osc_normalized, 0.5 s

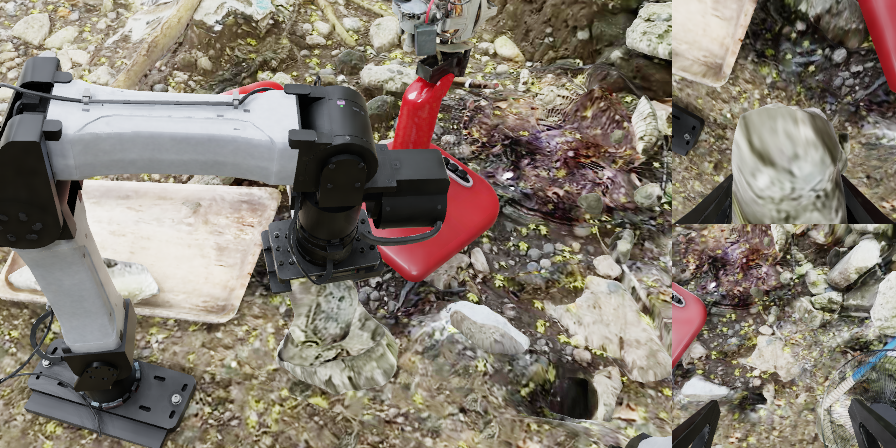R 278 -343 293, 48 2 -88, 1 -100 -1, 95. L 124 70 156, 11 13 -99, 50 -86 -6, 70. Camera -262 -64 779, 59 17 -79, 28 -96 0

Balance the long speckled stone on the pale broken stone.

[0.000, 0.000, 0.000, 0.000, 0.000, 0.000, -1.00, -0.026, -0.064, -0.078, 0.001, -0.002, 0.008, 0.39]
